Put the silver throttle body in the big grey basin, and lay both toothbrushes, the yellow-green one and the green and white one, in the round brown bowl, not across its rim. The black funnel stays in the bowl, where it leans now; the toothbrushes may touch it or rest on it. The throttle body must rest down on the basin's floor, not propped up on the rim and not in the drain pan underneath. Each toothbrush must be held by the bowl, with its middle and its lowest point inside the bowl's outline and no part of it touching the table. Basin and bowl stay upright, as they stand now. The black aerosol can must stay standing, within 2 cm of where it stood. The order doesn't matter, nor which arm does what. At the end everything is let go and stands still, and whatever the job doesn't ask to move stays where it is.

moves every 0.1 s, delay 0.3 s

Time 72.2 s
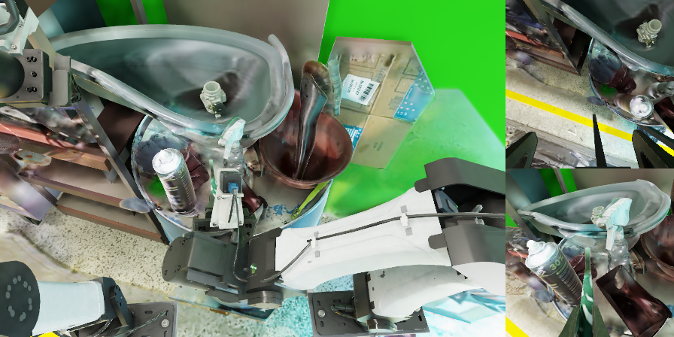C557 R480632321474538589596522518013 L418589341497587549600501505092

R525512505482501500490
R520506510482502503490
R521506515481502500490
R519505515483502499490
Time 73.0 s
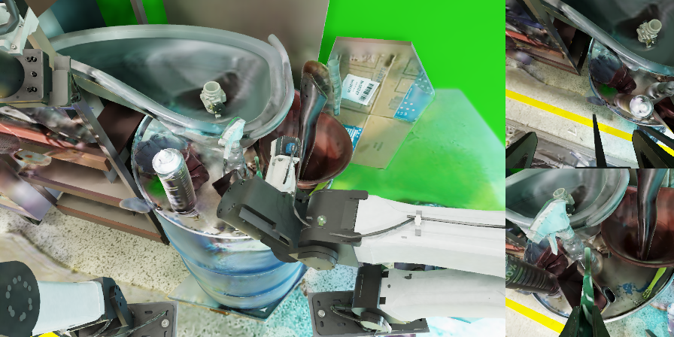C557 R501630326481562576596528502013 L418589341497587549600501505092

R514508522483497499490
R512510520485497499490
R509514522485496499490
R509516525485496500490
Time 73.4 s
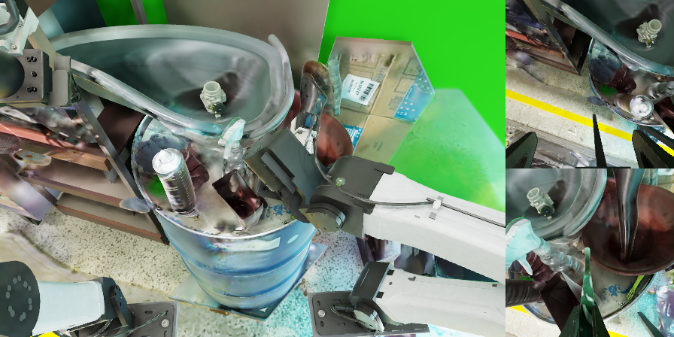C557 R510629334487572568596526491013 L418589341497587549600501505092

R506515522486496500490
R502519523488495502490
R500523527489495503490
R498521522491496503490
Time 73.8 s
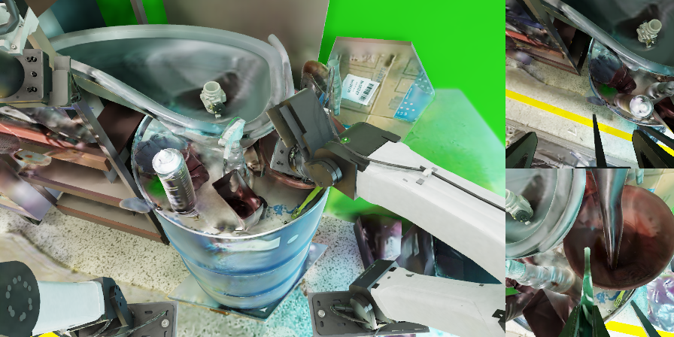C557 R517631343491580560596523484013 L418589341497587549600501505092

R494526518492495503490
R491529519495496504490
R493537516494497503490
R495544508493497502490
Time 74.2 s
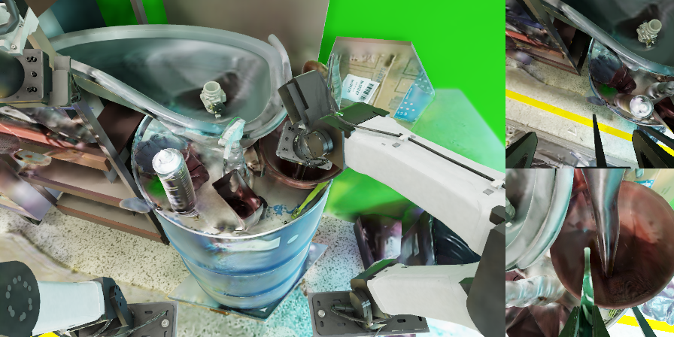C557 R519636350491585553596520483013 L418589341497587549600501505092

R497547501492497501490
R500549497491498501490
R501540494491499501490
R502536494491499501490
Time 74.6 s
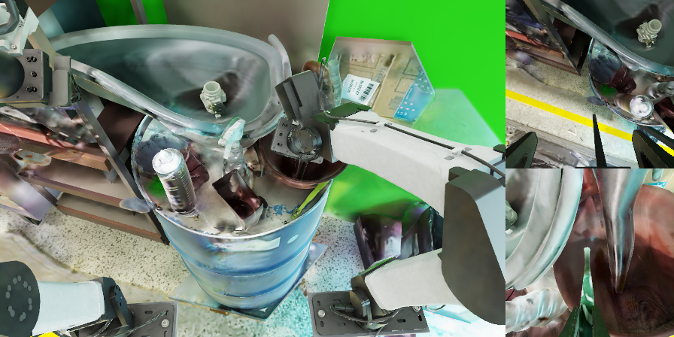C557 R517642358489583554596523485013 L418589341497587549600501505092

R501532495492499501490
R501533495492499501490
R502532493492499501490
R502530493493499502490
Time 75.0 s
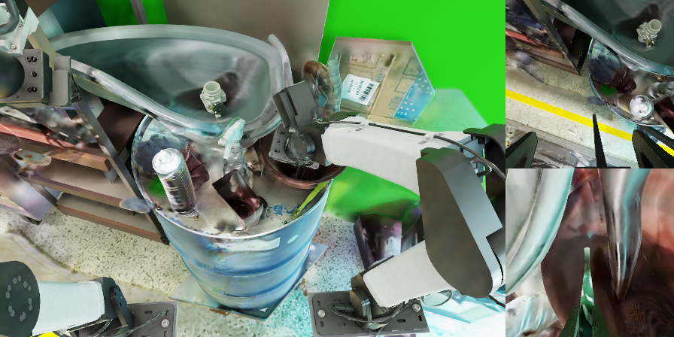C557 R516649359489585552596522485013 L418589341497587549600501505092

R502529493493499502490
R502528492492499501490
R502528491492499501490
R502527492493499501490
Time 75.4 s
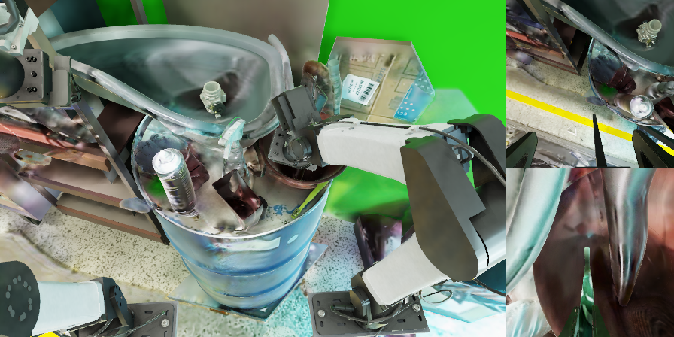C557 R516653360489585552596522485013 L418589341497587549600501505092

R502525491493499502490
R503524490493499501490
R503522490493499501490
R503521490493499501490
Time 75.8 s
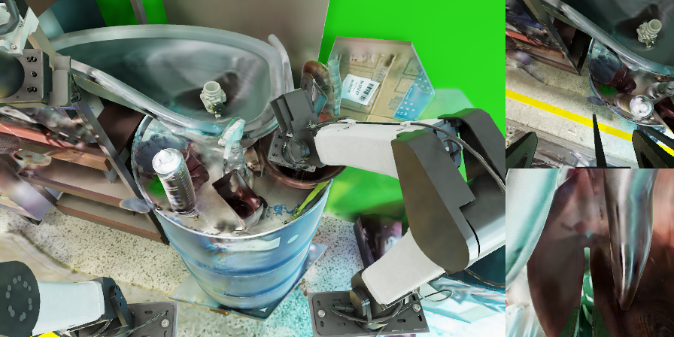C557 R516655361489585551596521484013 L418589341497587549600501505092

R503521490493499501490
R503520490493499502490
R502516492494499501490
R500509496497499502490
